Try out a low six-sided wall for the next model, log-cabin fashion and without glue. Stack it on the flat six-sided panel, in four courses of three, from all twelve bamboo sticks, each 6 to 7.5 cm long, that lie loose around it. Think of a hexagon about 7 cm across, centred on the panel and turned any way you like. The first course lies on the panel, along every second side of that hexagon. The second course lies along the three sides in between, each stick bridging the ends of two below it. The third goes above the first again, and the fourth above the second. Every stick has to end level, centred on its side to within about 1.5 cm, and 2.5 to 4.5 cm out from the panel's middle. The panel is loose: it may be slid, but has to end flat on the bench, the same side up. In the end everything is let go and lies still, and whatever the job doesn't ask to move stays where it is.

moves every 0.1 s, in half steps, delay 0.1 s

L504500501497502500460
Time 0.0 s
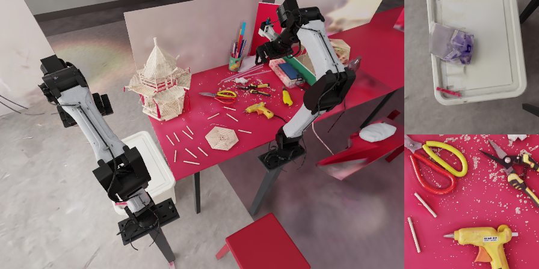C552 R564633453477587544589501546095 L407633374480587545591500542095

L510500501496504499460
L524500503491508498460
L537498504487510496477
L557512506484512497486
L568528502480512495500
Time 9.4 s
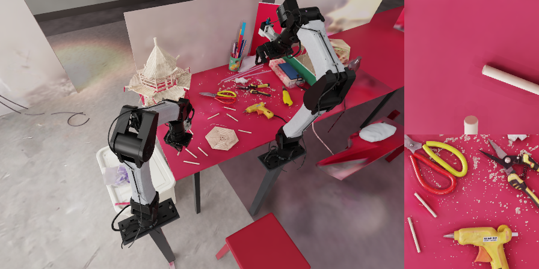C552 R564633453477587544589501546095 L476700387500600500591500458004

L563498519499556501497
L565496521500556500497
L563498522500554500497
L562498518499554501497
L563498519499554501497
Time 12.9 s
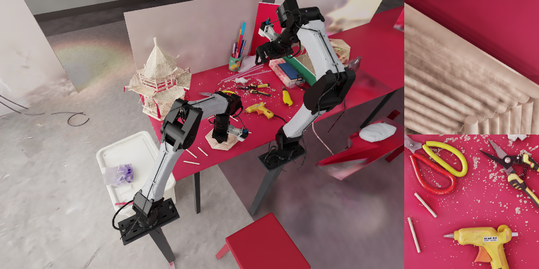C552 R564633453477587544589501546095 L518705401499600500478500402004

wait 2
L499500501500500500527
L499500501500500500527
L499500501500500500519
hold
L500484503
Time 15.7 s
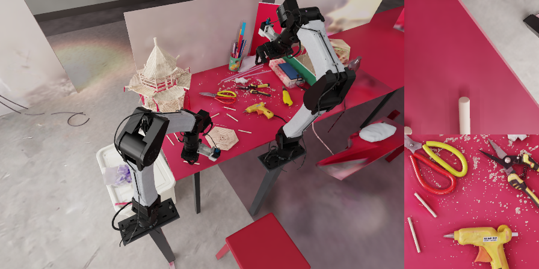C552 R564633453477587544589501546095 L487705375498600498479498402029

L496502504507498495500
L499500507507498495500
L497504506
L496506504503498497500
L496510504
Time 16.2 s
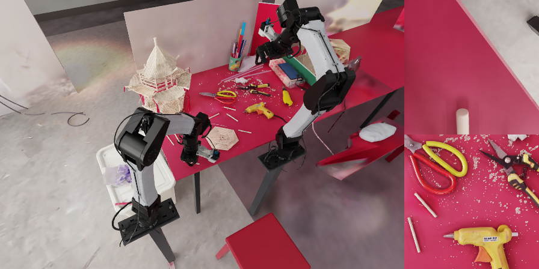C552 R564633453477587544589501546095 L486707375499600499479499402029

L496510504
L496512502
L494508500
L496504502
L496504502
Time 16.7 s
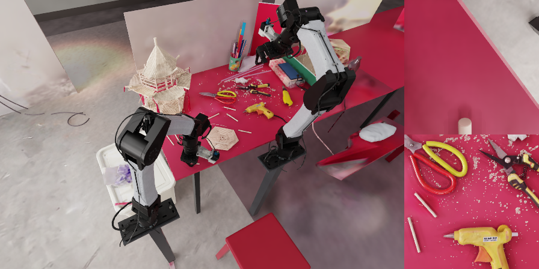C552 R564633453477587544589501546095 L486709375499600500479500402029

L496504502
L496504502
L496504502
L496504502
L496504502
L496504502500498500470
L496504502500498500470
L494504497499498499488
L494504495
L493494493
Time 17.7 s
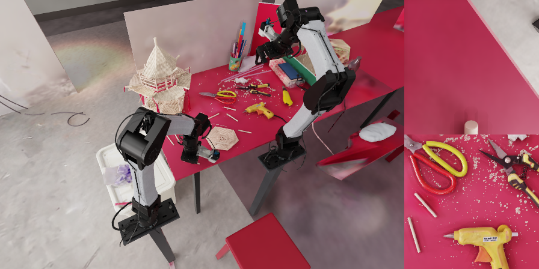C552 R564633453477587544589501546095 L487709376499600501479501402004

L493482493
L496456499497482500497
L500430503497468500497
L518426527500454500497
L534432546503444497497
L544456556501444499497
L547482556496446502497
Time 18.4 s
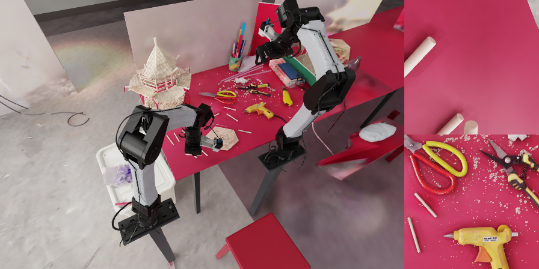C552 R564633453477587544589501546095 L491699384500600503501503400004

L542494549493452502497
L545492552496452502497
L550486556497454500497
L552484555499456499497
L553486558499456499497
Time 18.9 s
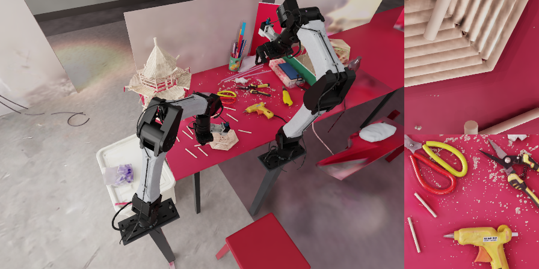C552 R564633453477587544589501546095 L501700398499600501528501404004

L551486554497454500497
L549488553497456500497
L548488549496454502497
L542488538496454502497
L534488531494456503497
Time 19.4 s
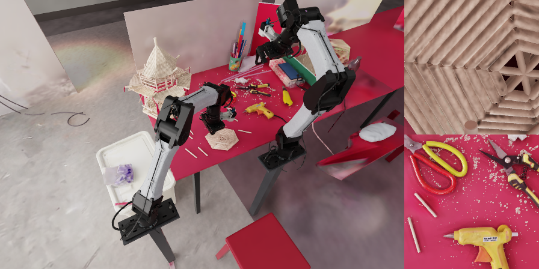C552 R564633453477587544589501546095 L512700412500600502551502414004

L518490510494468503497
L513498504494466503497
L508506500493464502497
L513508506496464502497
L510510504497472500497
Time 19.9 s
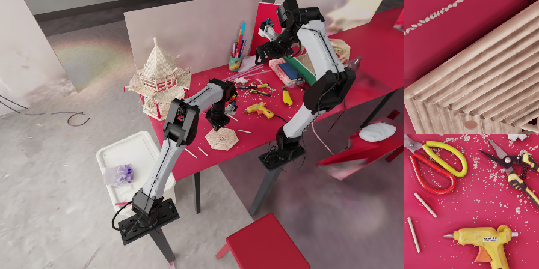C552 R564633453477587544589501546095 L515701416499600501565501424004

L506508497497480500497
L505506494500488500497
L505506494500492500497
L505510494
L507508498
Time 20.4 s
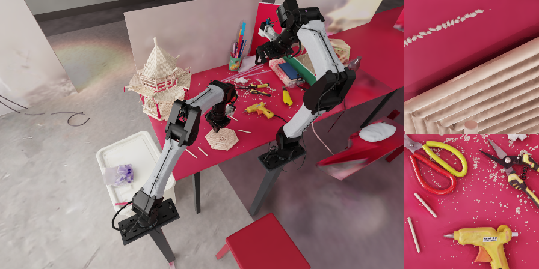C552 R564633453477587544589501546095 L515704416498600499572501431004

L508506500
L507504501
L507500501
L507500498
L506498497
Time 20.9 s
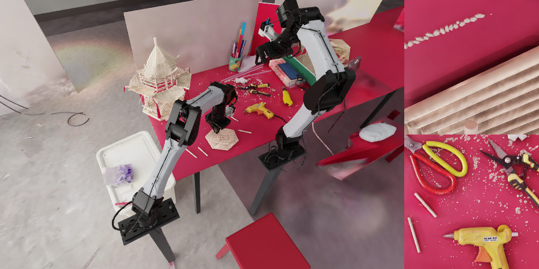C552 R564633453477587544589501546095 L515705416498600500572501431004

L506498497
L506496497
L506494500
L503494500
L501494501
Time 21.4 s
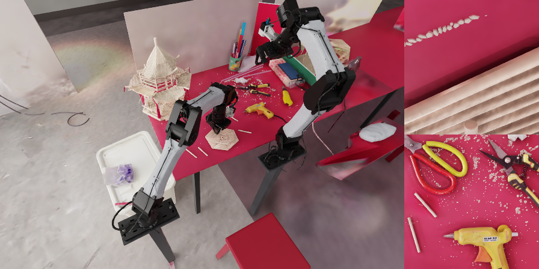C552 R564633453477587544589501546095 L516706415498600499573501432004

L501494501
L501494501
L501494501
L500494500
L501494501
L500494500
L501494501
L500496500
L500494500
L500496500
L500496500
L501496501
L500496500
L500496500
L500496500
L501496501
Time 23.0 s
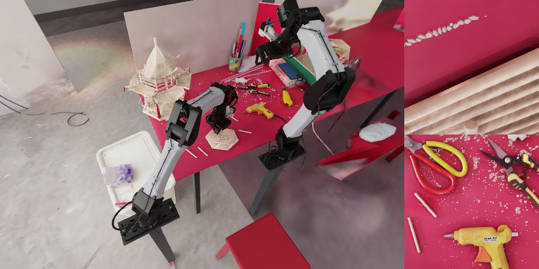C552 R564633453477587544589501546095 L516706415498600499573501432004

L500496503
L500496503501500499527
L501496501501500499527
L501498501501500499519
hold
L500484500
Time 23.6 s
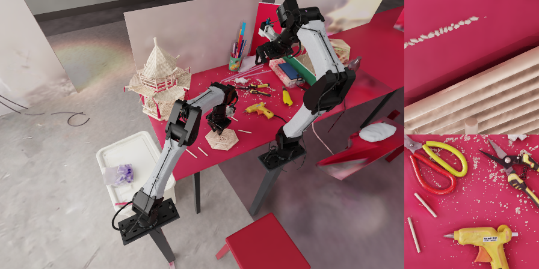C552 R564633453477587544589501546095 L516705416499600500573501432029

L501468501
L499440501504492498500
L500418503508486497500
L486430495511470497500
L477440493514458496500
